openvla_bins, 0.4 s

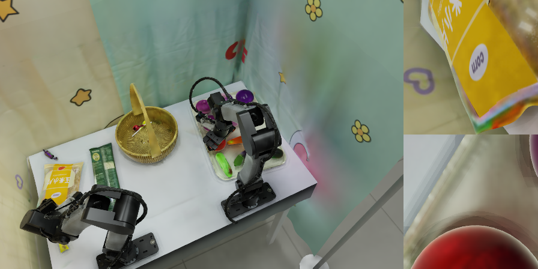R 61 29 1368, -12 48 87, 64 -63 44, 86. L -517 252 1161, -48 -23 85, 45 76 46, 60. Camera 1164, -1 -59 -81

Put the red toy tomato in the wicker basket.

128 128 128 128 128 128 223 128 128 128 128 128 128 165
